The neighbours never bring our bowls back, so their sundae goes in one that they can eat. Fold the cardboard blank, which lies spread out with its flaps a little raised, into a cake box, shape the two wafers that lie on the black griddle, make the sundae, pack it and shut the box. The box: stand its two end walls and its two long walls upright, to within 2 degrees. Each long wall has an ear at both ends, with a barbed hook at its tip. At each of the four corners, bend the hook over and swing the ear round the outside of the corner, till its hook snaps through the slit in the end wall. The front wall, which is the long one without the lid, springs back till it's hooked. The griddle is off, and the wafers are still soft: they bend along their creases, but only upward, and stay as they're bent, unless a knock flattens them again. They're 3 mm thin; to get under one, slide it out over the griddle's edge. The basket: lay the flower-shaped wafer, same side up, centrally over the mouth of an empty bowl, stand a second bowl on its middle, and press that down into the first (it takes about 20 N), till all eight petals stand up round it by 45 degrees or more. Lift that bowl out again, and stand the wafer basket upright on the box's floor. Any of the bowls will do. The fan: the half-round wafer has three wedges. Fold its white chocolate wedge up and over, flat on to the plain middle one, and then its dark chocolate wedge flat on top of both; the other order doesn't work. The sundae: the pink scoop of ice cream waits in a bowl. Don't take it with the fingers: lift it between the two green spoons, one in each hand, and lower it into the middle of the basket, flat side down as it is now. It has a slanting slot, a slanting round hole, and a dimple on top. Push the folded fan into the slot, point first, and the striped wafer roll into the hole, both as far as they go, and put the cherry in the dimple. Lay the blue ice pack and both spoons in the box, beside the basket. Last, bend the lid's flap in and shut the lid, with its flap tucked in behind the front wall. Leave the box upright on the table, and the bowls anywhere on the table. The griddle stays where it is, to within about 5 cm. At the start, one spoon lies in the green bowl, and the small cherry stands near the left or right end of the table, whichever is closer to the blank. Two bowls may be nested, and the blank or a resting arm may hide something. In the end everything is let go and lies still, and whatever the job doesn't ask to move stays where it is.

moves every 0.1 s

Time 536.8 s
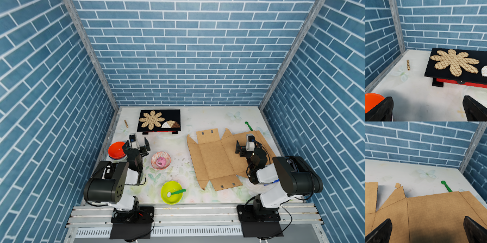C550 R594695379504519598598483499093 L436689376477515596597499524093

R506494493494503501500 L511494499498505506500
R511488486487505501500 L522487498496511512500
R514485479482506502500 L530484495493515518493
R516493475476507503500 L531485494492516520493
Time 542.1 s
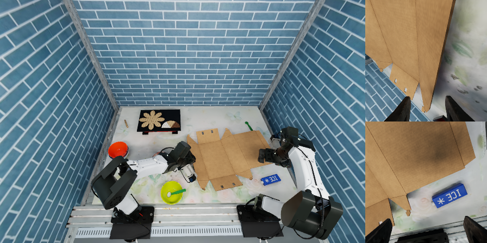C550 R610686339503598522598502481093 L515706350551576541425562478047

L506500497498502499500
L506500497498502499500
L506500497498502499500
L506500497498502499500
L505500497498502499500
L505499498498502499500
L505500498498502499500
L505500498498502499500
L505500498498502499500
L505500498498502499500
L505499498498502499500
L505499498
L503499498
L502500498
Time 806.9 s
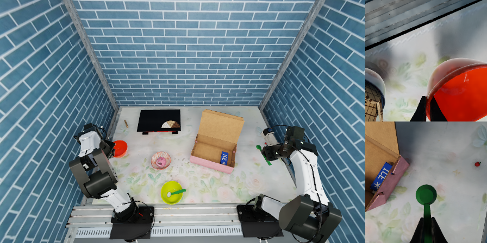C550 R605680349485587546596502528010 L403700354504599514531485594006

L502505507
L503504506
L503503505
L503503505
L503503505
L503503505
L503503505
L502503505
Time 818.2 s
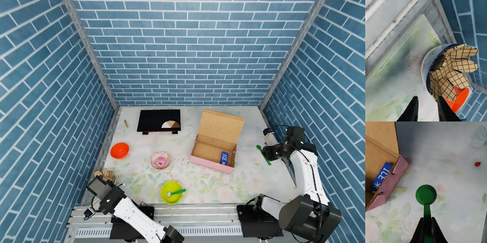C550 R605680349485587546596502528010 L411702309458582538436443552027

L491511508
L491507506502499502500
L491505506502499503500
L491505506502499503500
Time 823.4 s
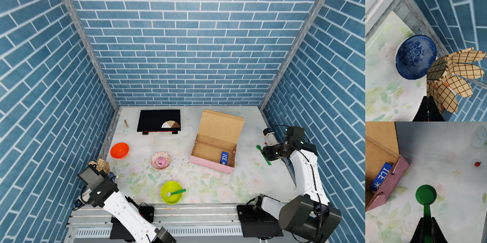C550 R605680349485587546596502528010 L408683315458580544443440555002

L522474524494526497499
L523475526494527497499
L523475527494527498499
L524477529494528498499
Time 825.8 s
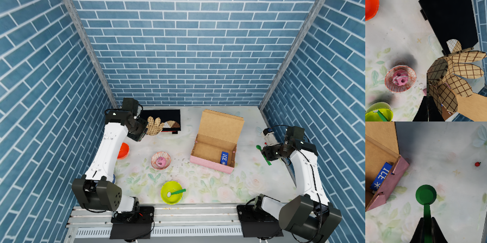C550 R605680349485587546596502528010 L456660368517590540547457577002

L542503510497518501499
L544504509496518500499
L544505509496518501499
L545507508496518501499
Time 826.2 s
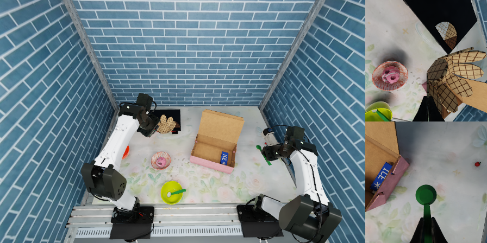C550 R605680349485587546596502528010 L469661373522591535561459568002

L546508505496519501499
L533505501497514500499
L533506499497513500499
L536507497496514500499
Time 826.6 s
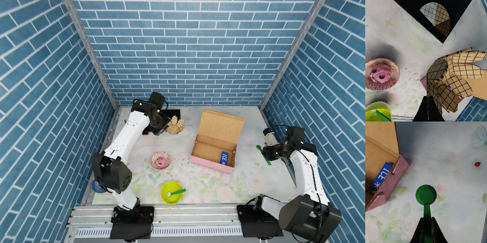C550 R605680349485587546596502528010 L480663375526592530570461560002

L544508499496516501499
L536509498496513501499
L535511494496513501499
L535510493496513501499
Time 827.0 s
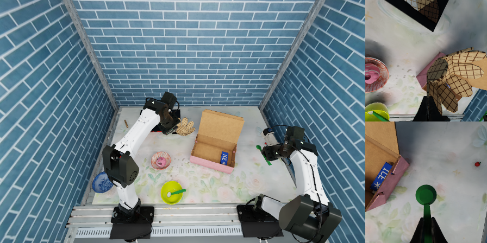C550 R605680349485587546596502528010 L493665376528593525579463549002

L542510494497515501499
L535510494496513501499
L535513490496513501499
L536513489496513501499
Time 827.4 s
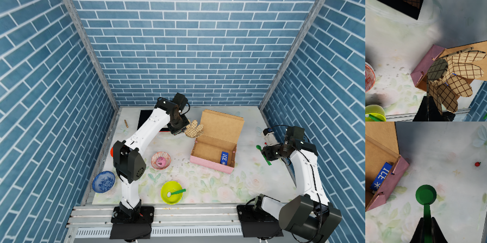C550 R605680349485587546596502528010 L505668375530593521585464539002

L539512489496514501499
L544514486496515502499
L544516483495516502499
L534515483495513502499
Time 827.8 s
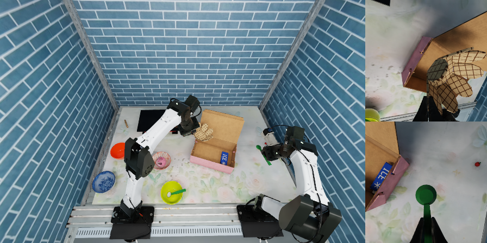C550 R605680349485587546596502528010 L519671373532593516590465526002

L532515483495512502499
L530514483496511502499
L530514484496511502499
L522512485496509502499
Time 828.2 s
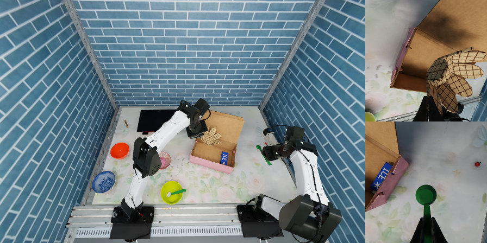C550 R605680349485587546596502528010 L527674371533594513592465518002

L517513487496507502499
L513513488495506503499
L514512489496506503499
L513513490496505503499
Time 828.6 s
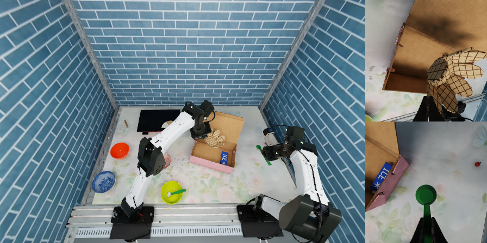C550 R605680349485587546596502528010 L533676369532594511593466513002

L511513488496505503499
L509512489496505503499
L508511491496504503499
L508511491496504503499
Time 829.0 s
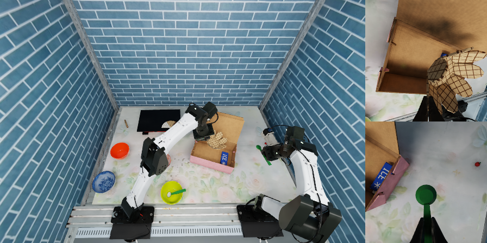C550 R605680349485587546596502528010 L536678368532594509594467510002

L508512490496504503499
L505510490496503503499
L502509491496503503499
L500507492497502502499
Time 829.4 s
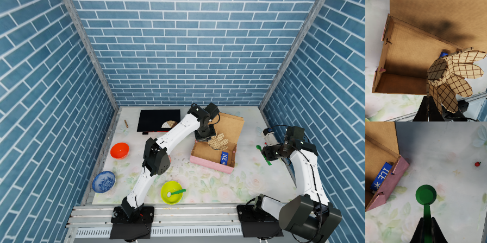C550 R605680349485587546596502528010 L538679368531595508594468509002

L500507493497502502499
L500507493497502502499
L500507493497502502499
L500507493497502502499
L500507493497502502499
L500507493497501502499
L500507493497501502499
L500507493497501502499
L499506494497501502499
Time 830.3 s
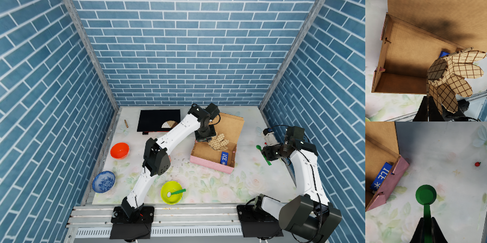C550 R605680349485587546596502528010 L538679367531595508594468508002

L499507495497501502499
L499507495497501502499
L499506496497500502499
L500506496497500501499
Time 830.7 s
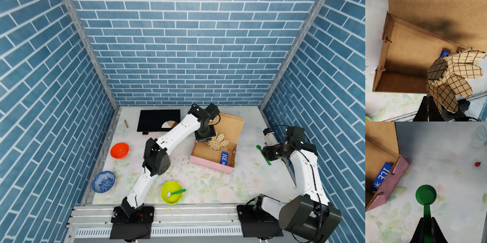C550 R605680349485587546596502528010 L538679367531595507595469508002

L500506496497500501499
L500505497
L500505497
L500505497
L500505496
L500505497
L500505497
L500505497
L500505497
L498518497495499506499
L496531497493498510499
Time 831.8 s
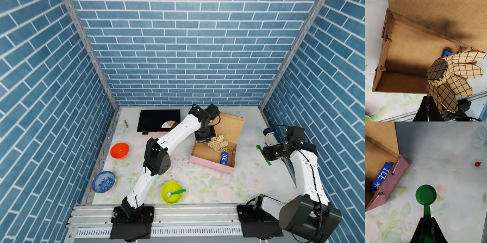C550 R605680349485587546596502528010 L538682366529596505595471508002

L496537497495498508499
L495535496498499505499
L496527498
L502514504505499497499
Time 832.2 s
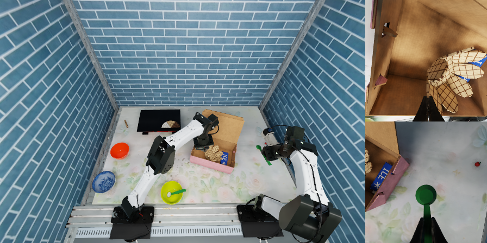C550 R605680349485587546596502528010 L535701363518598494598483511002

L507500509508499494499
L507495510509499493499
L506492509508499494499
L505491507507499495499
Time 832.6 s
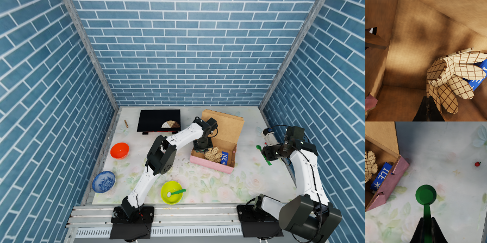C550 R605680349485587546596502528010 L536706364520598496598481511002

L505490507507499495499
L503493505506499496499
L501495504505499498499
L501497504504499498499
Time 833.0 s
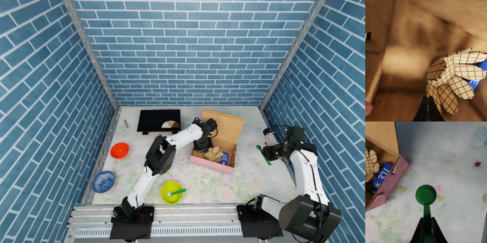C550 R605680349485587546596502528010 L537707364522597498597478510002

L501499504503499499499
L500501503503499500499
L498503502
L498505501
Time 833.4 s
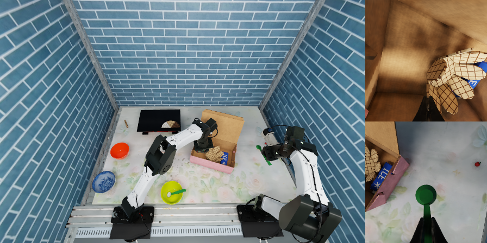C550 R605680349485587546596502528010 L537707365524597499597476510002

L497507501
L497509501
L496509500
L495508500501498503499
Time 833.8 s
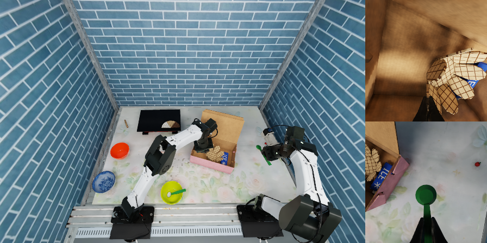C550 R605680349485587546596502528010 L538707365525597500596475509002

L496505500501499502499
L497502501
L497502501501500501517
L497502501501500501517
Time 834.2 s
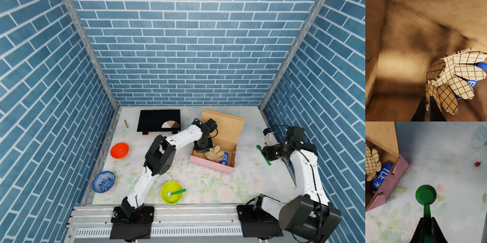C550 R605680349485587546596502528010 L538708365525597500596475509011

L497502501501499502513
L497501502
L497501502
L498501502
L498501502
L498501502
L498501502
L498501502
L494490504
L491479506502498501500
